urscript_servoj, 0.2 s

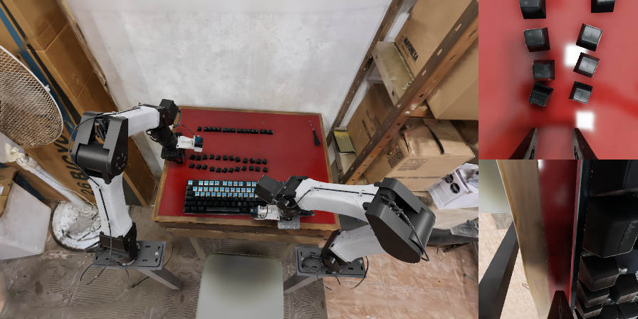R joints 54 80 36 -50 12 -35, 133 -186 19, 13 -17 -98, 99 -1 13, 0. L joints -11 114 75 -49 14 77, 352 202 19, -1 -24 -97, -100 -2 1, 35. Camera -164 -16 843, 53 0 -85, 3 -100 2
servoj([0.9428, 1.3979, 0.6324, -0.8703, 0.2080, -0.6082]) # right
rq_move(255) # right
servoj([-0.1861, 1.9955, 1.3129, -0.8492, 0.2430, 1.3505]) # left
rq_move(160) # left

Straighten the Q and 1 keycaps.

servoj([0.9426, 1.3985, 0.6307, -0.8925, 0.2088, -0.6137]) # right
servoj([-0.1855, 2.0006, 1.3077, -0.8681, 0.2576, 1.3588]) # left
rq_move(162) # left
